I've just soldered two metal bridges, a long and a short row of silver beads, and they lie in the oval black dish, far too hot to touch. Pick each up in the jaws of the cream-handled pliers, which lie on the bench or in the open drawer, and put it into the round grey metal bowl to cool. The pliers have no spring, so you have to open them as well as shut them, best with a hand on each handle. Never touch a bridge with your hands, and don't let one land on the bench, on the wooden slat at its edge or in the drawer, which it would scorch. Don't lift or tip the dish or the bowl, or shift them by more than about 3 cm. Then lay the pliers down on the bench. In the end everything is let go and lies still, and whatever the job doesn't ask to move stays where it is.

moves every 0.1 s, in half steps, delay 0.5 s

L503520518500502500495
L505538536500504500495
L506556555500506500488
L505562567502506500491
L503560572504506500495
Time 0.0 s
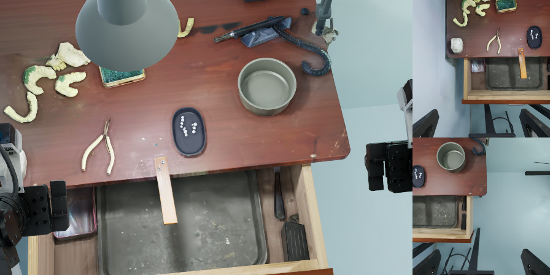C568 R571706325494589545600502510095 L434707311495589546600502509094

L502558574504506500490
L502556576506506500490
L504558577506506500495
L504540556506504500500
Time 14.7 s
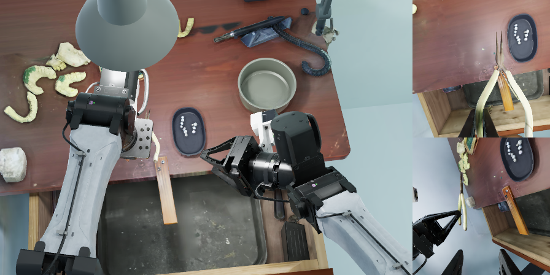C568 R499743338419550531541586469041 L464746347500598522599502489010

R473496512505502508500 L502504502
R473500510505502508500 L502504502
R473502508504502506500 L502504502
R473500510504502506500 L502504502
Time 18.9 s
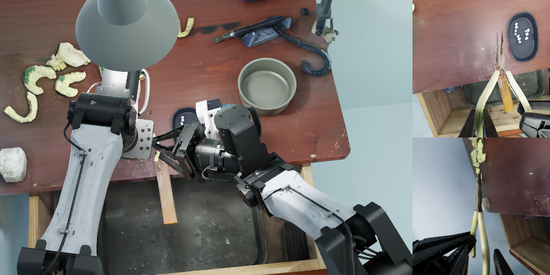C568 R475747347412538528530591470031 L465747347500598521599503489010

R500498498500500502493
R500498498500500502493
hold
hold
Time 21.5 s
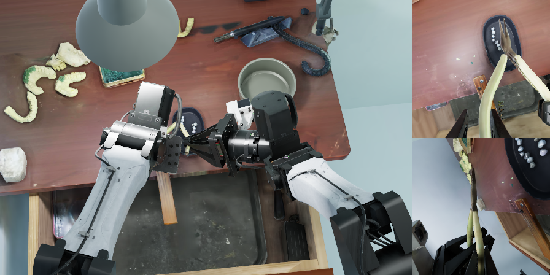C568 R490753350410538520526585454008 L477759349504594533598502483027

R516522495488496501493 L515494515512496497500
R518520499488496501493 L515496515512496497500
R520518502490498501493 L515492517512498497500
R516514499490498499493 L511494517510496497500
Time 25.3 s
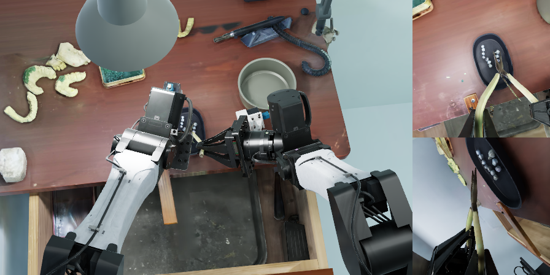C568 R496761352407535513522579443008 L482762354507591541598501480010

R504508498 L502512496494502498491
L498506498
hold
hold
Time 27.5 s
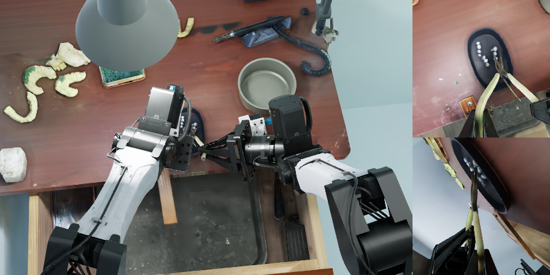C568 R497765351408536514521577440008 L483766354510592538597499476010

R498506502 L496508498
R498506500 L496508498
R500502500 L498504498
hold
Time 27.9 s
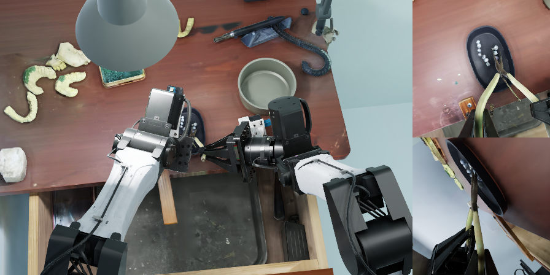C568 R497766351408536515521577440008 L483767354510592538597499476010

L498502496
L498502496
L498502496
L498502496
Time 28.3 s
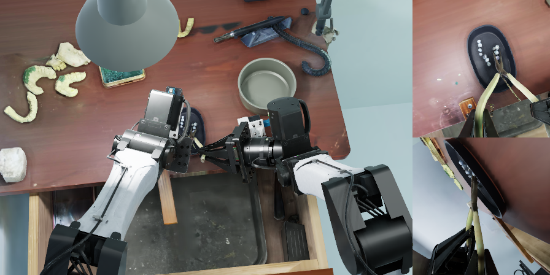C568 R496767351408536515521578441008 L483768354510592538597499477010

L498502496
L498500496
L498500496
hold
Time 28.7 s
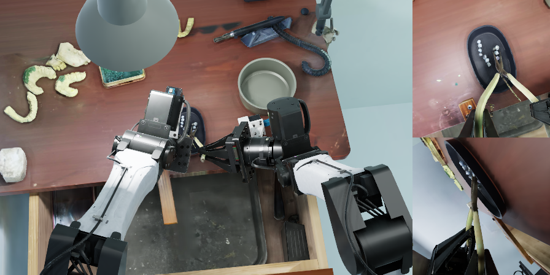C568 R496767352408537515521578441008 L483768354511592539597499477010

hold
R500500498500502498493 L500500498500498502491
R498500498 L502498496
R498500498498506496493 L504498496502494504491
R496498498498508494493 L506498494502492506491
R494498498496510494493 L506498494501490508491
R494496498495510492493 L504496496501488508491
R492496497495512492493 L504496494503490510491
R492496495493512491493 L504496494503490510491
R494496496493512491493 L504496494501490510491
R494496496491514491493 L506494494503490510491
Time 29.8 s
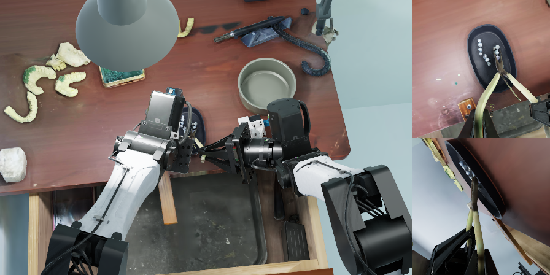C568 R496767351408537516521579442008 L483768354509592539598499478010

R494496496491514491493 L506494494503492510491
R494494498490514493493 L506494494503492510491
R494494498488512493493 L506494496503494508491
R496494498490510495493 L506492498501496508491
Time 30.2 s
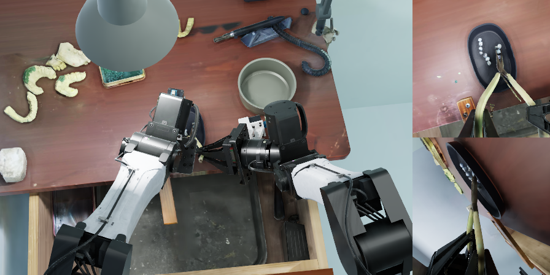C568 R496768351410539519522579442008 L483768353505592540599502483010

R496480498490510495493 L504478498502496506491
R496466498490510495493 L506466498502498506491
R496452500490510495493 L504450498502498506491
R496438502492510497493 L506438502506498506491
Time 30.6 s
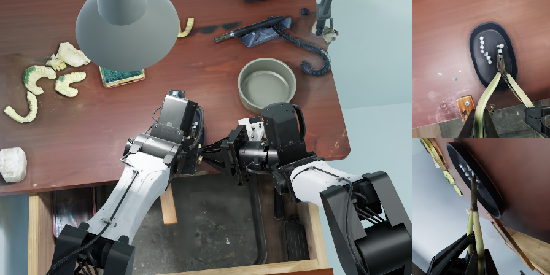C568 R495768351411541521522578442008 L484768353502592540599504486010

R495442508496508500493 L505442508508500507491
R495450514500508500493 L505450512512500505491
R495460516500508500493 L505460514512500505491
R495464518500508500493 L505466516512500505491
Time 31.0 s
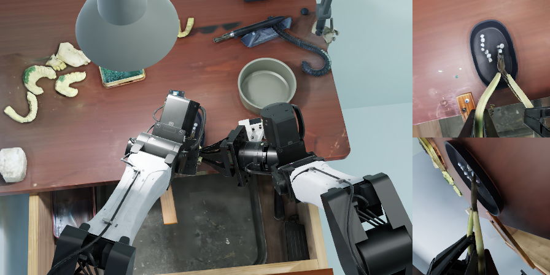C568 R495767350412543521523577440008 L484768352501593538599504488010

R495464518500508500493 L505464518514500505491
R495462518502508500493 L506464521514500505491
R497466518502508500493 L507468517514502505491
R497472514502506502493 L507474513512502503491
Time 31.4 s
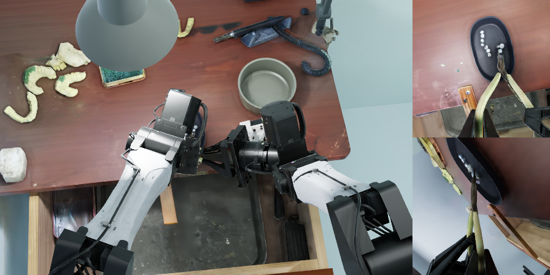C568 R495764349413544520523575438008 L484765350500594535599504488010

R497486508498506502493 L505488508508502503491
R500496506496506502493 L508500505
R502500504494506502493 L510504505
R502502504494504502493 L510504505
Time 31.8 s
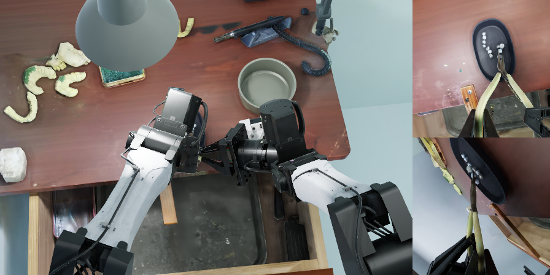C568 R495762349413545521524575438008 L483763351499593536599506489010

R502502504494504502493 L510504503
R502502504 L510504503
L508506503
L508506501
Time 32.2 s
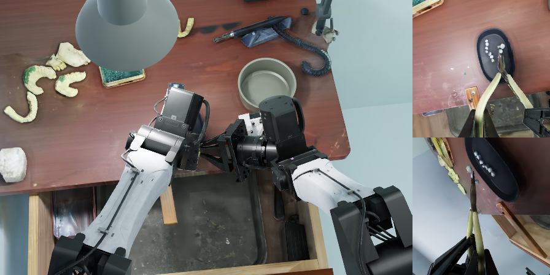C568 R494759350413544523523576440008 L483760352496592540599509489010

L508506501
R506484504 L514488503
R511468509498502500493 L519472507498500494491
R527450518502504498493 L535454519501502492491
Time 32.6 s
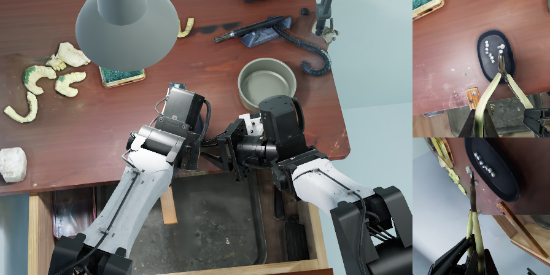C568 R494759351413544523522576439008 L483760352496591541599510488010

R541442521 L550446524501504490491
R560462527502506494493 L570466531501506488491
R572484531500504494493 L582488536499506488491
R561504521498502494493 L570510525495504490491
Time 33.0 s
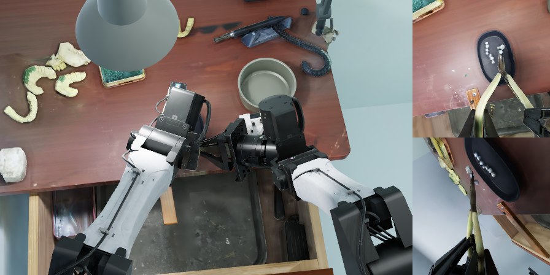C568 R494758351413544523522576438008 L483759353495591541599511488010

R562516523498502494493 L572522526495504488491
R560522525500500494493 L570530527495502488491
R566526533502500494493 L576532534497502488491
R569532539504500494493 L581538540497502488491
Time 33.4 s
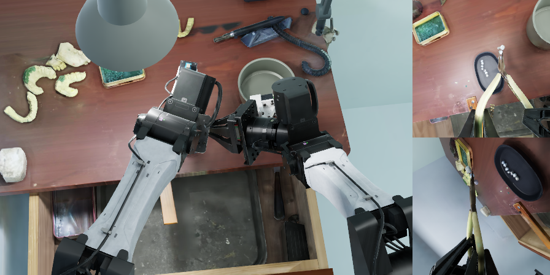C568 R500748357414542529519579442008 L489748359497588547598512485010

R569538539504500494493 L579546540497502488491
R562538535504498496493 L572544535495502490491
R554548530502498496493 L566556531495502490491
R550558528502498498493 L560566529493502489491
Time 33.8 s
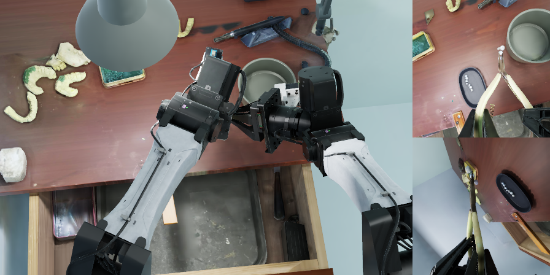C568 R512747364418544536518580443008 L501747367502586551597509480010

R535572519 L545580519489500491491
R525580512496496500493 L535588513486498493491
R512570505498494502493 L522578504488496495491
R504556502500492502493 L516564501490496495491
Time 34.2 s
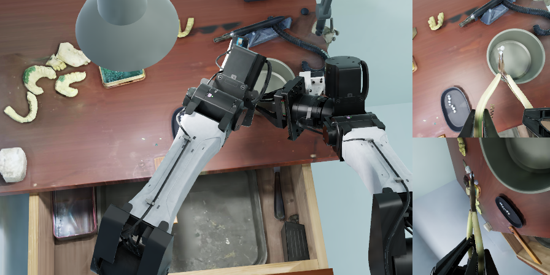C568 R522749371420545540518581444008 L511750374506584554597508477010

R502536498502492502493 L512544499492496493491
R502528496504492502493 L510534499492498493491
R502522496504490502493 L508530499493500491491
R504520496504486504493 L506528498493502491491
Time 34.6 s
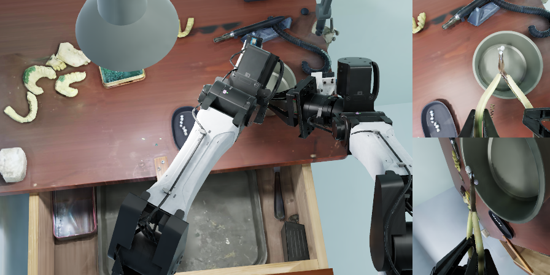C568 R528758375422547541518580443008 L517758378508585552596507474010

R506520494504484506493 L504528498491506489491
R507520490503480508493 L500530498489510487491
R507520486501480508493 L498530494485512487491
R507516483501478510493 L494526494485514487491
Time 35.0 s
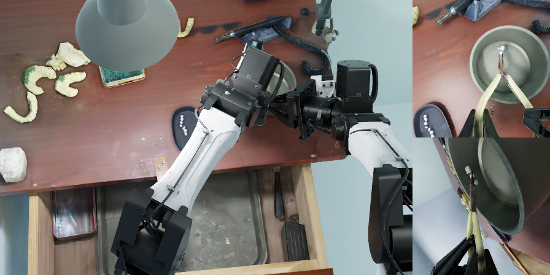C568 R529761375421547540517580442008 L518761378508585551596507474010

R505500480503478510493 L493510489485514487491
R504488476505478510493 L491496487487514489491
R492470469507480511493 L484478479487512491491
R481452464509480511493 L474458472488510493491
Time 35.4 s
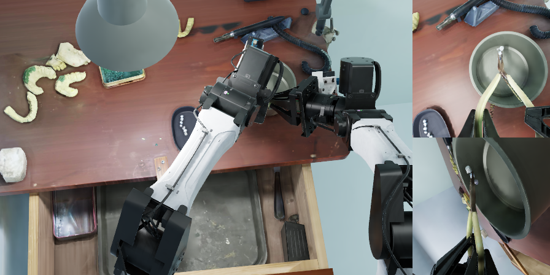C568 R530760377420545539518581444008 L518761380510584553596506473010

R453444454509478511493 L449450458488508495491
R432438445509478511493 L426446448488504495491
R439454451507480511493 L431462453488504497491
R437476451505482510493 L431484453484504497491
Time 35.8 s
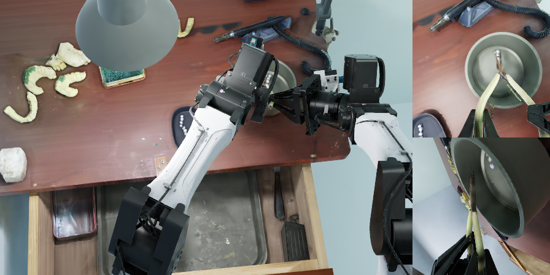C568 R531760377419546537519580443008 L519761380515584551595501470010

R436496451503484508493 L429504457484504495491
R424506442501484508493 L416514448482504495491
R416498446503484508493 L410506447482504495491
R415488451507484509493 L409492453488504495491
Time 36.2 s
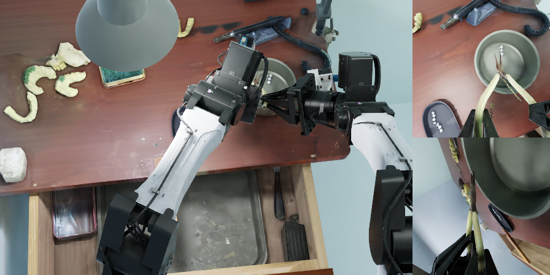C568 R525754373417545533520580443008 L513755376515585551595501470010

R419484454509484509493 L411488455490504493491
R445488464511484509493 L438492465490506493491
R447498464509486509493 L440502465490506493491
R443506460510484507493 L439510463491506491491
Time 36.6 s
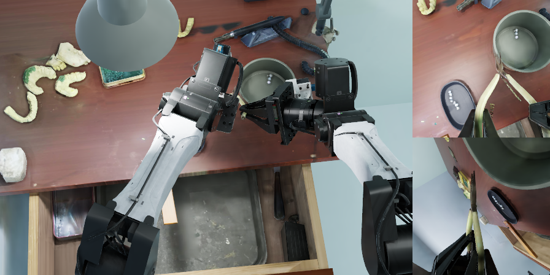C568 R515754367415545529520577439008 L502755370513588546596500472010

R441512455508484507493 L435518457489504491491
R447518462510484507493 L439522461489504491491
R460524471512486507493 L454526470492504493491
R470532474512484507493 L466534475493504491491
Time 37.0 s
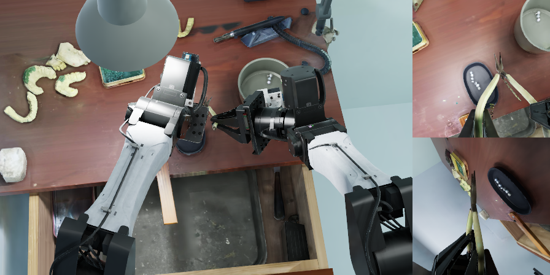C568 R502753362414544525520576438008 L489754365511589544596501473010

R474534476512484507493 L470536478492502493491
R481526481512484507493 L475528480492504493491
R485522481512484507493 L479524480492504493491
R489520483512484507493 L481522483492504493491
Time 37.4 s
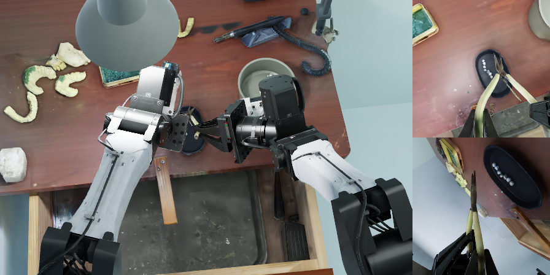C568 R494755358413544524520574436008 L481756361511590542597500474010

R489522481512484507493 L481524481492504493491
R488526479510484507493 L482528479490504493491
R488528477510484507493 L482530477490502493491
R490526479510484507493 L482528479490502493491
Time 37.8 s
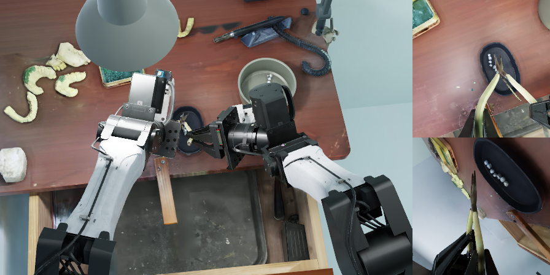C568 R491759357414544524520574436008 L478760359511590542597500474010

R492522479510484507493 L486522479490504493491
R493514481512484507493 L487516481490504493491
R495512482512484507493 L487514481491504491491
R497512482510484507493 L489514481491504491491
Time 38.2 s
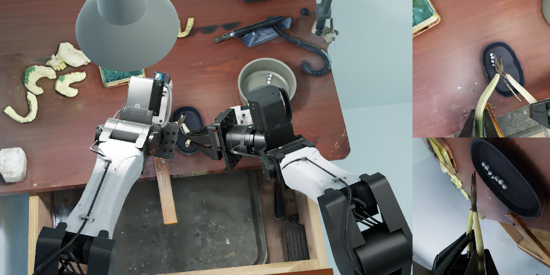C568 R490761357413544524520574436008 L476762359511590542597500474010

R496512480510484505493 L490514479491502491491
R496514480510484505493 L490514479489502491491
R496510480510484505493 L492512479490502493491
R497504486512486505493 L495506486492500495491
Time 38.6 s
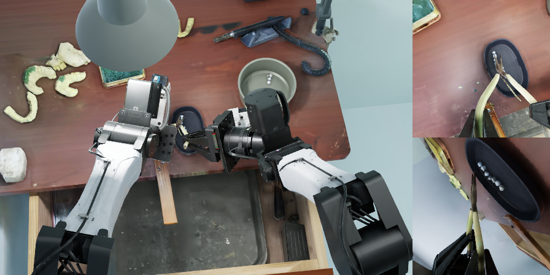C568 R489763356413543524520575436008 L476764359511590542597500474010

R497502490512488503493 L499502490494500496491
R497498492512490501493 L500498494
R496496496512492499493 L500496496
R498498498510494499493 L500496500
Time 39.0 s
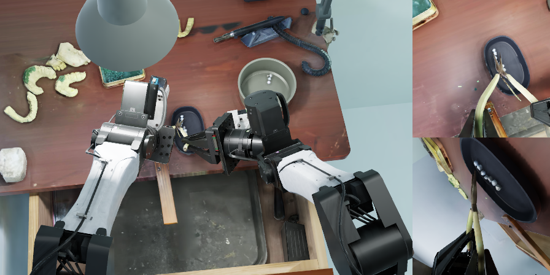C568 R489764355412542522520574436008 L475765358513591540596498472010

R498498498510494499493 L502496500
R498498498508494499493 L500496500
R498498498506496500493
hold
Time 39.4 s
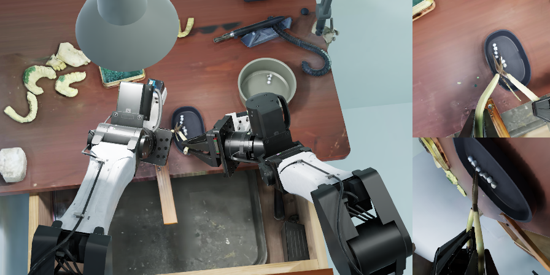C568 R489764354411541520520575437008 L474766357515591538596496472010

L500496502
hold
hold
L500500502
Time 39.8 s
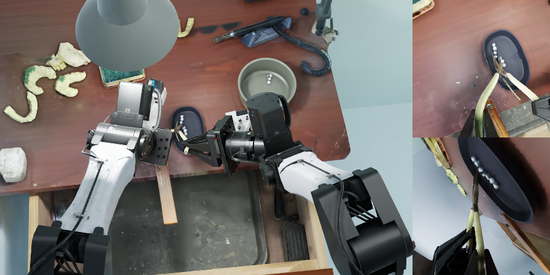C568 R489764354411540520521577439008 L475766357515591538596495473010

R500502498 L502500504
R502504500 L504502504
R502504500 L504504504
R504510500 L504508504
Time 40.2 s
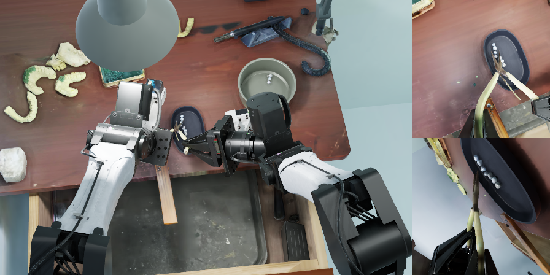C568 R489764354411540520522578441008 L475765357515591538596495473010

R504514500 L506514504
R504518500 L506518504
R504522500 L506522502
R506522498 L506522502
R506522498 L508522501
R506520496494502496493 L508522501
R506520496494502496493 L508522501
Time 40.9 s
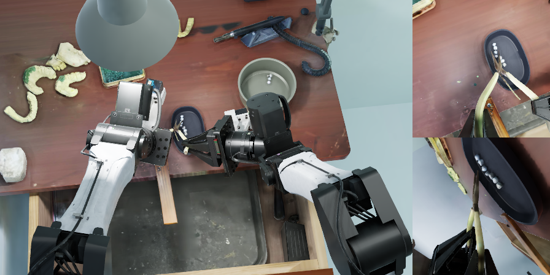C568 R489764354410539520521578442008 L474765357515591538596495473010

R508520497494502496493 L508522501
R508520497494502496493 L508522501
R506520496494502496493 L508520501
R506516498494502496493 L506518500
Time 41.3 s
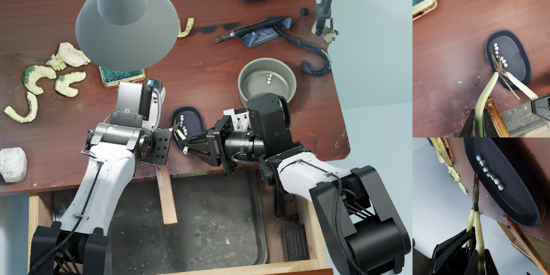C568 R488764355410538520521579443008 L474765357514591539596496473010

R506512498 L502512502
R504506500 L500506504
R502504500 L500502504
hold
hold
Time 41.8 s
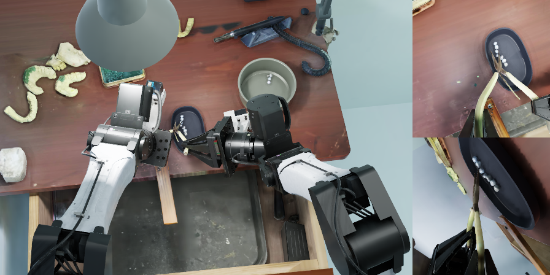C568 R489766354410539519521579442008 L474767357515591538596495474010

L496498502
L496498502
L496498502
L496498502
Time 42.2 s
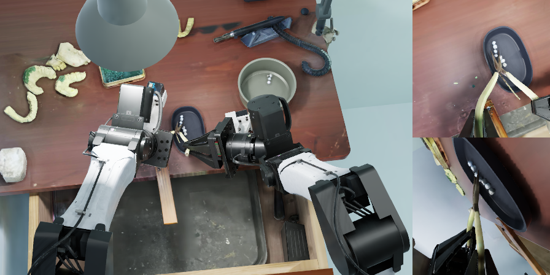C568 R489767354410540520522578442008 L475768357516591537596494473010

L496498502
L498498502
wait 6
L500498502502498504491
R498498500498504498493 L500498500502496504491
R496498500498508496493 L502498500502492506491
R494498500496510494493 L504496498503490508491
R494498500497512492493 L506496496503488508491
R494498498497512492493 L506496494501488508491
R494498496495514492493 L507496492502488506491
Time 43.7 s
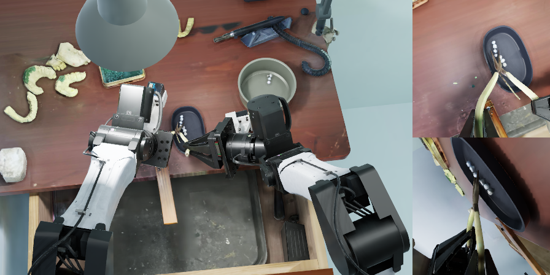C568 R489767354410540519522578441008 L475768357516591537596494473010

R494496494494514494493 L507494490500488506491
R497496492492514493493 L509494489500488506491
R497498490492514493493 L509494487500488506491
R499496492492512493493 L509494487500488506491
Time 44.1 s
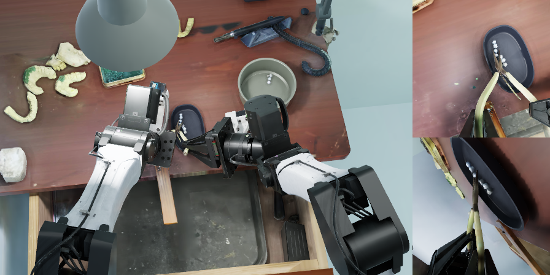C568 R489767355412542523523578441008 L476768357511591539597499476010

R497496492492512495493 L511494487500488504491
R497494492494510498493 L509492489500490502491
R497494492494510498493 L509492489498492500491
R497480492494508498493 L509478489498492498491
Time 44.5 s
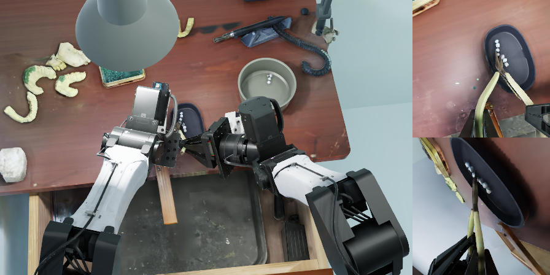C568 R488767356415546526523577440008 L476768357505591541598503481010

R497468492494508500493 L509464489498492498491
R497452492494508500493 L509450491498494498491
R496438498498508502493 L506436496
R496442504502508502493 L506440502504496496491
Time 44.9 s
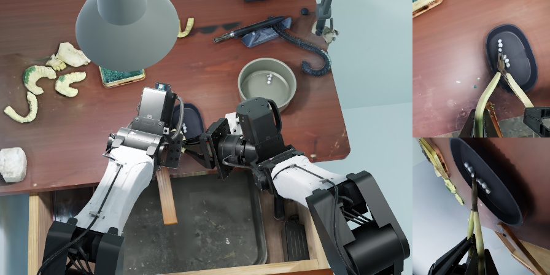C568 R487767355416547528523576440008 L476768357502591541598506483010

R493450508504506502493 L506450506508494497491
R493462510506506502493 L505462508508494497491
R493470510504506502493 L505468508508494497491
R493470512506506504493 L507468511508496495491
